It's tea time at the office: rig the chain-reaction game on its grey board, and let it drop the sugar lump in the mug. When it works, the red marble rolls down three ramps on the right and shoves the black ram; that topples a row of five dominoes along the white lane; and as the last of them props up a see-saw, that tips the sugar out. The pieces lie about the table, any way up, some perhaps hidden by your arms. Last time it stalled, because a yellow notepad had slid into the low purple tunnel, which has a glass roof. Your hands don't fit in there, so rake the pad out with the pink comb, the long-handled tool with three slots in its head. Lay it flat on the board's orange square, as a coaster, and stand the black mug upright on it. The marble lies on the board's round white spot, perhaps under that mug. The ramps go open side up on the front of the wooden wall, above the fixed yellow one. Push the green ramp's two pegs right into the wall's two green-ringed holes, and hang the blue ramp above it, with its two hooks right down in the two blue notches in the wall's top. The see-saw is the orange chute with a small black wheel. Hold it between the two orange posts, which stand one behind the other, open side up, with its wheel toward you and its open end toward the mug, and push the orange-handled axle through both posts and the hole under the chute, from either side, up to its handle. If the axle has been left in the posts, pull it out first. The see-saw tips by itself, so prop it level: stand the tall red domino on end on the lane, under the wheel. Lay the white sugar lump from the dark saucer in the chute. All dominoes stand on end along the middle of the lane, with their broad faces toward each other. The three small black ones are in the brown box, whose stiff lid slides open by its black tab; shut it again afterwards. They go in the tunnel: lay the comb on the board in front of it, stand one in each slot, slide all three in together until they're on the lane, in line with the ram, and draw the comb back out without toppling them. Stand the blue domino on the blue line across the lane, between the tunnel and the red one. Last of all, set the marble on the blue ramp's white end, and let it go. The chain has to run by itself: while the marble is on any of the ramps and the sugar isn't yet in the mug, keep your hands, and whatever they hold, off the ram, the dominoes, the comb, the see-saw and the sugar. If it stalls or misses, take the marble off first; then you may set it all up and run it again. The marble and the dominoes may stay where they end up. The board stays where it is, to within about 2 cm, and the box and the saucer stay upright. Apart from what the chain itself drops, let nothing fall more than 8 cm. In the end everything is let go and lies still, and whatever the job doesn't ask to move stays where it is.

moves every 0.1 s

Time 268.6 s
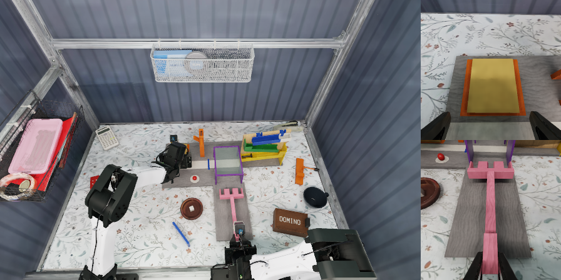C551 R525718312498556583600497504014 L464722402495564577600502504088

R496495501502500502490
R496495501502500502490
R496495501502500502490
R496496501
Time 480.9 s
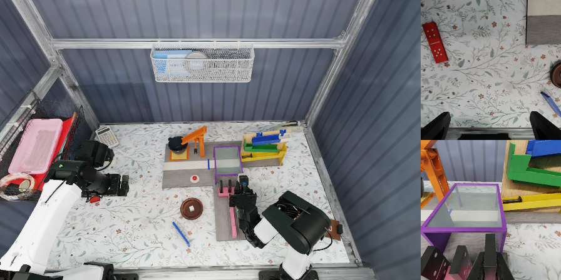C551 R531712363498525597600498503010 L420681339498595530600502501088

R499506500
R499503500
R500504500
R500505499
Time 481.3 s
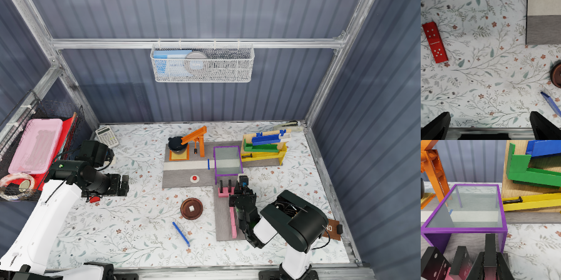C551 R531712363497524597600499503010 L420681339498595530600502501088

R500506499
R500506499
R500506499
R500507499
R500506499
R500506499
R500507499
R500507499
R500507499
R500507499
R500507499
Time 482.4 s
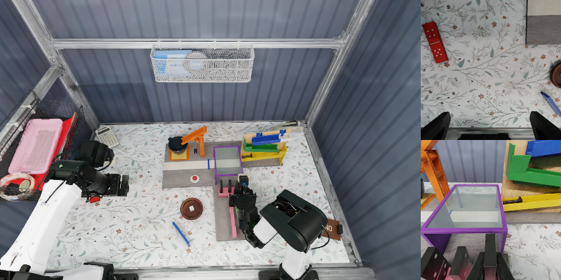C551 R531712364498524597600499503010 L420681339498595530600502501088

R500506499
R500504499
R500505499
R499505499
R500504499
R500504499
R500504499
R500505499
R500504499
R500504499
R500505499
R500505499
R500504499
R500503500
R500504499
R500505499
R500505499
R500505499
R500504499
R500504499
R500504499
R500504499
R500504499
R500504499
R500504499
R500503500
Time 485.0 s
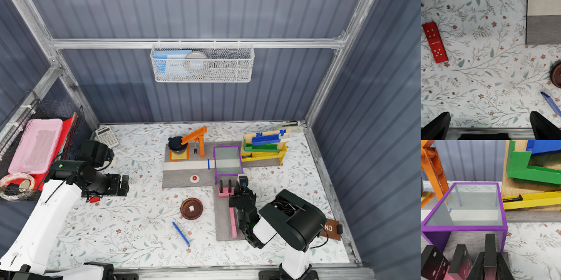C551 R531713363498525597600499503010 L420681339498595530600502501088

R500502500
hold
R500502500
R500502500
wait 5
R499501501501500502500
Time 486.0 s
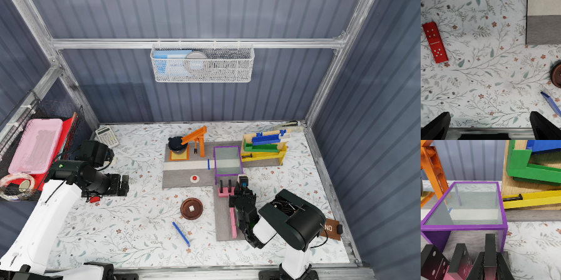C551 R531714363498525597600499502010 L420681339498595530600502501088

R498502501503500503500
R498504502503500503500
R498502502504500504500
R498500502504500503500
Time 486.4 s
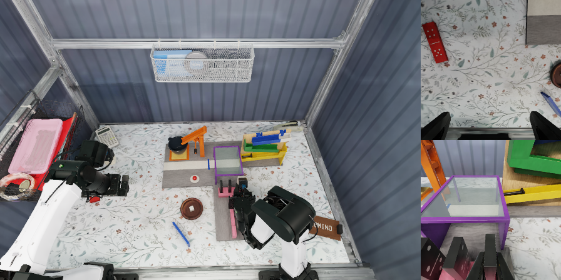C551 R531717363498525597600499502010 L420681339498595530600502501088

R499500501503500502500
R499501500
R500501500501500501500
R500503500500500500500
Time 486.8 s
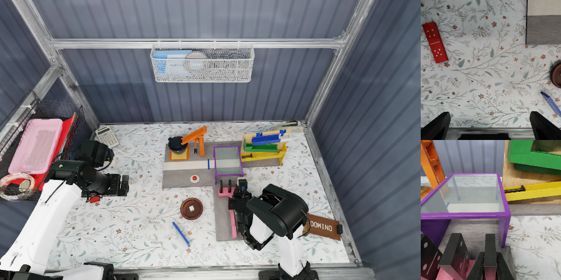C551 R531719363498525597600500502010 L420681339498595530600502501088

R500502500
R500502500
hold
R500502499
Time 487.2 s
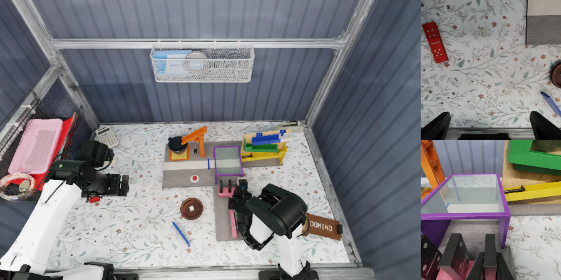C551 R531719363498524597600500502010 L420681339498595530600502501088

R500502499
R500502499
R500502499
R500502499
R500502499
R500502499
R500502499
R500502499
R500502499
R500502499
R507508495497502496514
R515514491494504494512
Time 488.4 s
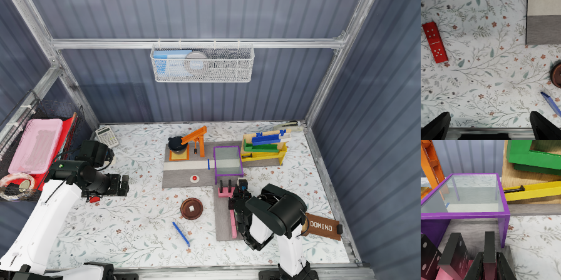C551 R532720363499525597600499501017 L420681339498595530600502501088

R517512483494505493508
R515506478496505494500
R511497474498505497500
R511490474500506500500
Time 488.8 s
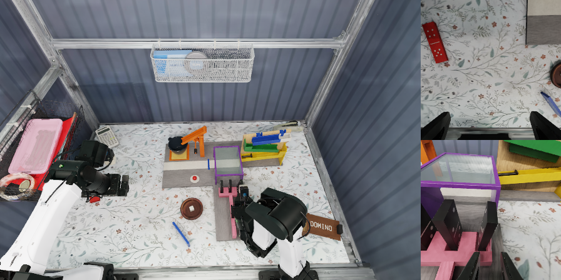C551 R535723355502531595600493500022 L420681339498595530600502501088

R504477468498505502500
R498468462495505503500
R497471457490503501505
R505488455484504496505
